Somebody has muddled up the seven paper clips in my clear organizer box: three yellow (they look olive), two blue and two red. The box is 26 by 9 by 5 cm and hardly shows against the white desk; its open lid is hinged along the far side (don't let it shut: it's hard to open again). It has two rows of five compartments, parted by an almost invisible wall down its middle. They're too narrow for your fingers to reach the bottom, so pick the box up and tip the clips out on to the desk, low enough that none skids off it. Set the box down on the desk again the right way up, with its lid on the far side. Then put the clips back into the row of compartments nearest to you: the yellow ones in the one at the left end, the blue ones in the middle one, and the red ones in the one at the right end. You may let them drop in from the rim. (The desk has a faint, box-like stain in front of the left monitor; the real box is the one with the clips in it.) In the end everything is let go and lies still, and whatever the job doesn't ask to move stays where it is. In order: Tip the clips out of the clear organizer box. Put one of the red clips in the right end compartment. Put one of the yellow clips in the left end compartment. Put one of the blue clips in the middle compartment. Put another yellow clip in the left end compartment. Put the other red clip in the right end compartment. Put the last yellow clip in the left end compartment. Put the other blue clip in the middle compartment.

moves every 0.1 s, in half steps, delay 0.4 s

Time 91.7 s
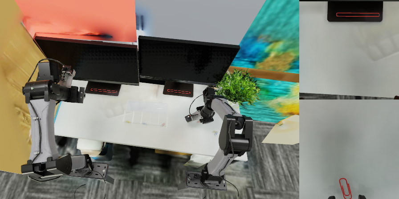C560 R585742352499600502472498596025 L418670351503587549600501493091

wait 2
R500506502500500500500
R498514502496500501500
R498518500
R498520500494500501500
R498514500
R498512502
R498510502
R498510502498500502500
R498510502
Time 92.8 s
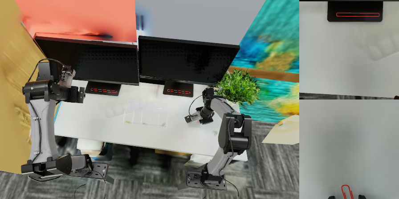C560 R585744351499600499472501596025 L418670351503587549600501493091

R498512502
R498512502
R498512502
R498512502
R498512500
R498512500498500502481
R498512500498500500481
R498512498498500502491
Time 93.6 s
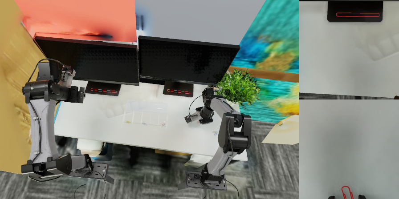C560 R585744351499600499472501596025 L418670351503587549600501493091

R497512493
R497512493
R497512493
R498498498502500500500
